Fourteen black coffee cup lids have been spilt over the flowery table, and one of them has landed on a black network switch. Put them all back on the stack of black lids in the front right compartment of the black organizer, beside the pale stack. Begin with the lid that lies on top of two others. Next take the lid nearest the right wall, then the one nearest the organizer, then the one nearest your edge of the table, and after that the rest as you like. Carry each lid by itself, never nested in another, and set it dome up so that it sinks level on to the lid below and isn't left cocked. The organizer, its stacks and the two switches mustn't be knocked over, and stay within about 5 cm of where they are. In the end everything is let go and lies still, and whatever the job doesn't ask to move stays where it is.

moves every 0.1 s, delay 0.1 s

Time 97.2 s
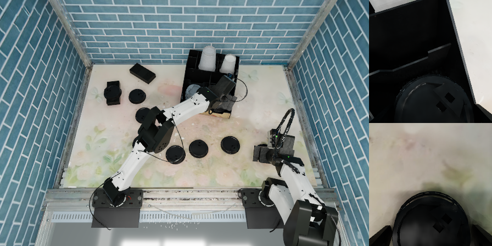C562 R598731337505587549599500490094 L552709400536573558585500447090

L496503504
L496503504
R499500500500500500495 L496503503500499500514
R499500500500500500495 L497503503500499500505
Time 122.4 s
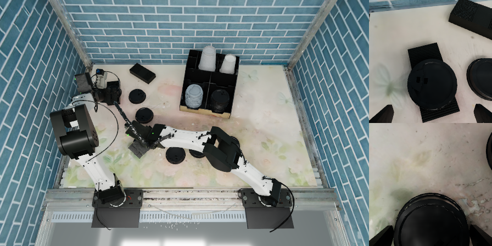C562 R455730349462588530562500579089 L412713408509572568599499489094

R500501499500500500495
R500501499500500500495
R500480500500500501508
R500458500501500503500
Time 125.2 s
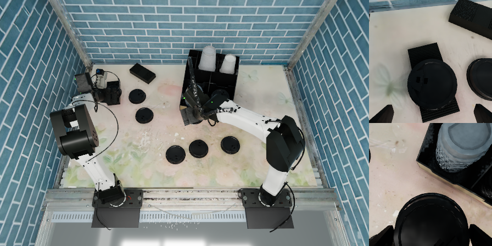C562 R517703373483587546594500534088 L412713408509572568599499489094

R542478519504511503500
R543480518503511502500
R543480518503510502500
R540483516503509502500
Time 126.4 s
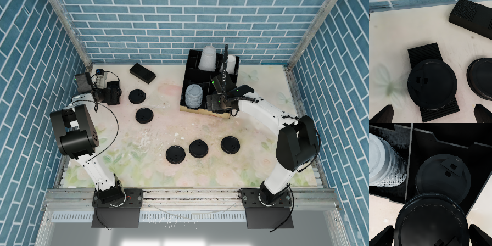C562 R546702386497588548600499508088 L412713408509572568599499489094

R510492503
R510494503500500501500
R508494503
R505494501
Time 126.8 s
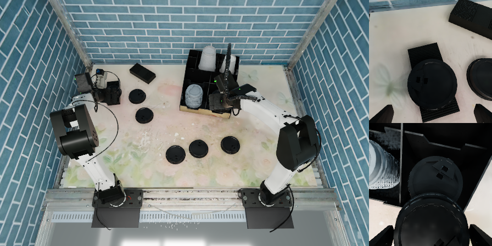C562 R548702387498588548600499506088 L412713408509572568599499489094

R502493500
R502493500
R502493500
R502493500
R502493500
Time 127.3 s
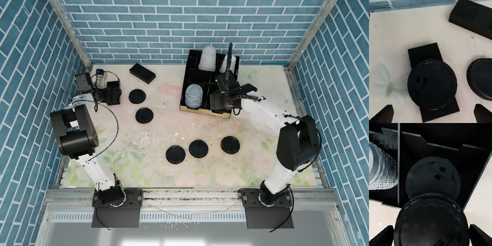C562 R549703387498588548600499506088 L412713408509572568599499489094

R501493499
R500493500
R500493500
R500492501
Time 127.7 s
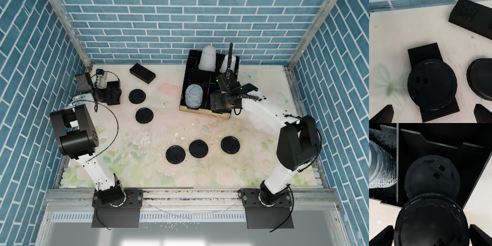C562 R549703387497588547600500507088 L412713408509572568599499489094

R500493501
R499495502
R499497502
R499499502
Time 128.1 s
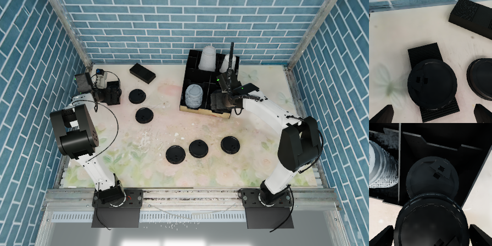C562 R549701386497588548600500507088 L412713408509572568599499489094

hold
hold
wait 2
R499502509500500499500 L504502511500504500500
R498504517499498499500 L508503522501509501500
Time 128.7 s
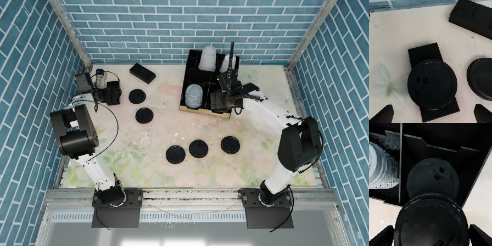C562 R549700387496587548600500507088 L412713408509572568599499489094

R498506528499499499500 L507506533503509501500
R500513533498499499500 L506510534504508501500
R499519532498500499500 L508517521502507500500
R498519530499500500500 L510519511501506499500
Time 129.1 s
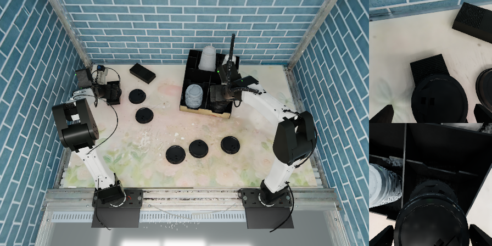C562 R549699396496586551600501506088 L410716417510572569599500485094

R498521519 L509516505501504499500
R498523511499499499500 L509514503501504499500
R499523503498499499500 L509514501500504499500
R499525499496499498500 L510516498499504498500
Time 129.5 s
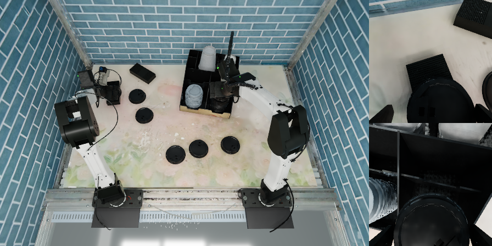C562 R549701402496586551600501506088 L411720418511572569599500483094

R500524497496499498500 L510514497498503498500
R501524497496499498500 L510512497499503498500
R501522497496499498500 L510510497499503499500
R500521497496499498500 L510509497499503499500
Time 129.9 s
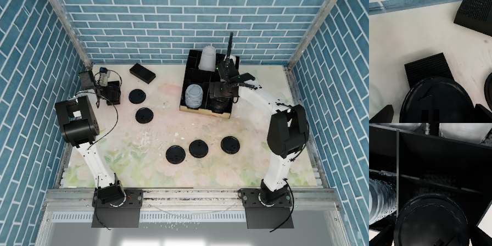C562 R549702402496586551600501506088 L411721418512572568599500483094

R500520497496499499500 L510509497499503498500
R500520497496499499500 L510509498499503498500
R500518497496499499514 L508508498499503499495
R501512498498500499506 L506505499500502499495
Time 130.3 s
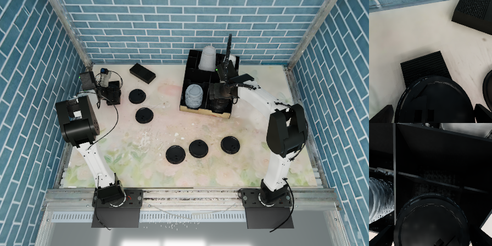C562 R549705402497587549600500506089 L412723418513572568598499482093

R500504500 L503502499500501500495
L502501499500501500495
R500498501 L501501499499500499495
L501501499499500499495
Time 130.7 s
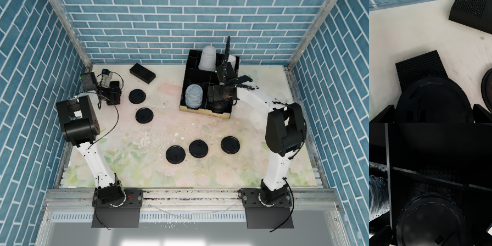C562 R549708402497588548600500507094 L413723418514572568598499481090

R500493501 L501486499500500500508
R500489502 L501471500502500500500
R500485502 L502460500
R500470502502500501500 L510443498504502501500
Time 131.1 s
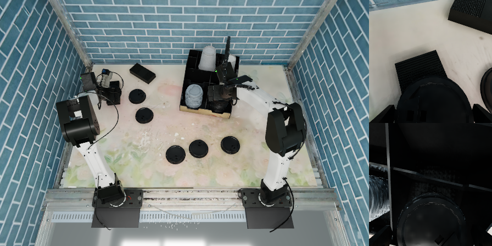C562 R549707402497588548600500507094 L414723417515573567598498480089

R501458500503499501500 L516426500507503502500
R494453490504495501500 L525427499508505502500
R488450480505490502500 L531437498507505502500
R482448472506487503500 L534453495505506501500
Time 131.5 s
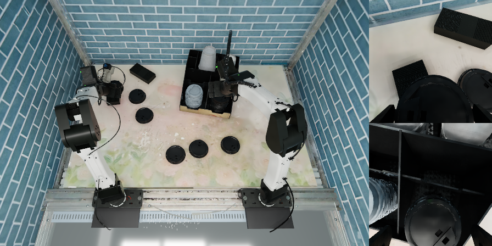C562 R549699402496587550600500509094 L421708416518570569597500475089

R483457476505488502500 L524468495502503501500
R479476471503488501500 L524473493502503500500
R477493467500487500500 L527473491502503500500
R474500462500486500500 L533470489503503501500
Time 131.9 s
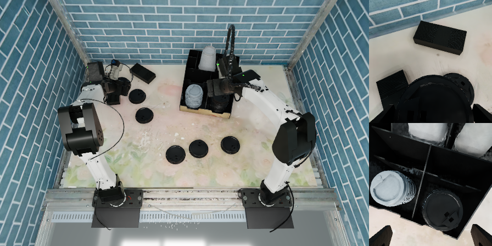C562 R543690396489584553598501519094 L431705415523571567595500468089

R471498463502485501500 L538469488503504501500
R470495465504486503500 L537471488503503501500
R471496468504486503500 L534474489502502501500
R471498468504486503500 L533477489501502501500
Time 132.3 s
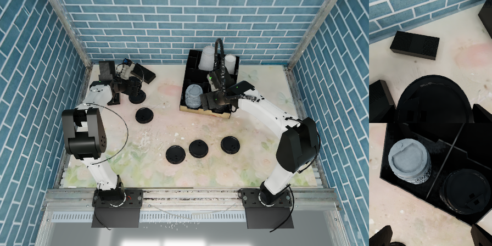C562 R534695382482586548594500534094 L447699412530570565591500459089

R471499468504486503500 L533477489501502501500
R471500468504486503500 L533477489502502500500
R471499468504486504500 L533476489503502500500
R470499468504487504500 L534476489503501500500
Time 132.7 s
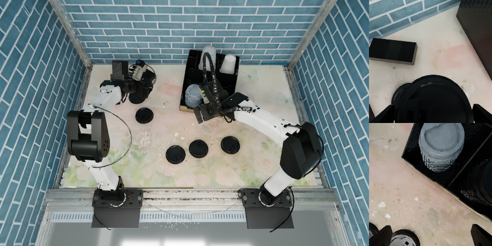C562 R527699373476586545589500546094 L459698409534571562588499452089

R471500468504487504500 L533477490503501501500
R470500468503486504500 L534482490502501501500
R471501469503486504500 L533485492501501501500
R471501469503487504500 L532486493501501501500
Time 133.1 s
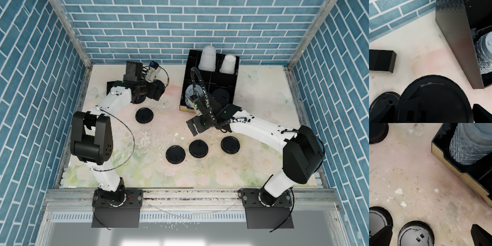C562 R518705361469586541580500559094 L476697404539571558583499445089

R472504468503487503500 L532488495501501501500
R472507469502487503500 L532490498501501501500
R473510469501487502500 L533494501501501501500
R479507478501490502500 L522495504
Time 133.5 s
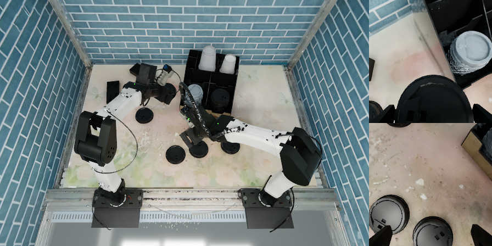C562 R510709350464586537572500570094 L489697400543572554579498439089

R478510477500490501500 L523495503501500501500
R477516473500489500500 L526490503502500500500
R475520467499487500500 L534487502502501500500
R482515474499490500500 L525487502
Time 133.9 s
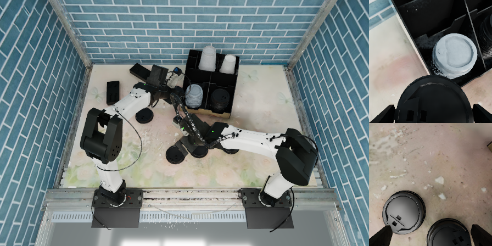C562 R505713344461586533565500576094 L497699398545573551576498435089

R485514475499490499500 L525489502502500500500
R485515472499490498500 L525490502502500500500
R488513476499492498500 L533491501502501500500
R494509483499495498500 L540491499502502500500
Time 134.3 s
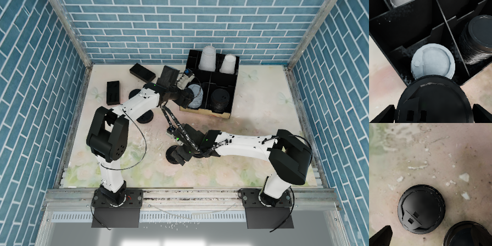C562 R500718336459587528557500582094 L508699396548573548573498431089

R498503495 L540491498502503500500
R499500498 L538491500503502500500
L522491503
L520491504502499500500
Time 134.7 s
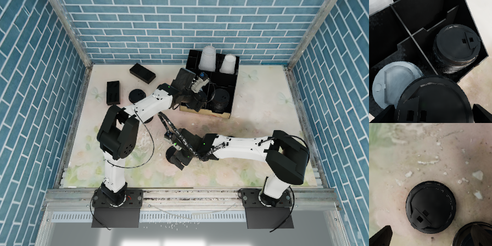C562 R499719333459587526554500584094 L523700392552573543566497425089

L518491505502499500500
L521489506503499500500
L515490504503498500500
L512491504502498500500
